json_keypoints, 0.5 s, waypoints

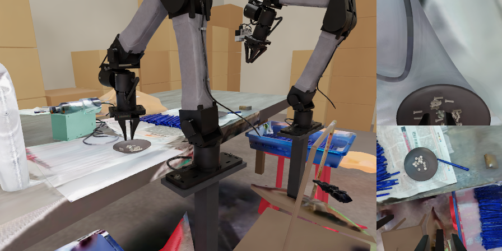R 245 -257 261, 41 -1 -91, -2 -100 0, 24. L 295 297 41, 9 -1 -100, -34 -94 -2, 17. Camera -369 628 267, 73 -63 -27, -66 -75 -2
{"right": {"points": [195.5, -255.6, 370.3, 244.9, -234.8, 260.7, 244.2, -278.9, 260.9]}, "left": {"points": [284.1, 298.2, 160.8, 288.4, 280.0, 40.8, 300.8, 314.6, 41.7]}}

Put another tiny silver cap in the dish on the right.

{"right": {"points": [195.3, -255.5, 370.4, 244.9, -234.4, 260.9, 244.2, -279.2, 261.1]}, "left": {"points": [279.6, 300.5, 154.8, 279.1, 283.3, 34.7, 291.3, 316.8, 35.1]}}
